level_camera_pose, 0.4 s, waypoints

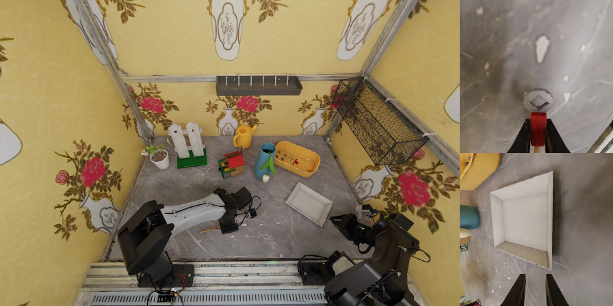R 422 714 232, -27 75 60, 60 62 -51, 20. L -12 755 232, 3 100 3, 22 2 -98, 13. Camera 802, -1 77 64, 100 1 0
R606679308473575560560562449020 L497689308503600503522502402013

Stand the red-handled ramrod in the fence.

R606678308473575560560562449021 L485674331520588542555526420000
